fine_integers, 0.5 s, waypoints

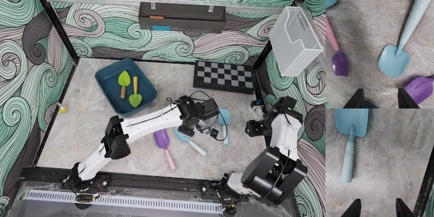R 242 -421 132, 24 5 -97, 17 -99 -1, 46. L 240 -140 145, 27 -12 -96, -88 38 -30, 44. Camera -110 -36 893, 50 2 -87, 6 -100 1
24202,-42091,13200,-30806,-2568,-3794,4580,23984,-13995,14540,-16241,24667,-3731,4445

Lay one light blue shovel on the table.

24209,-42090,13182,-30816,-2588,-3805,4582,19231,-17005,11274,-13107,27430,-2509,4554
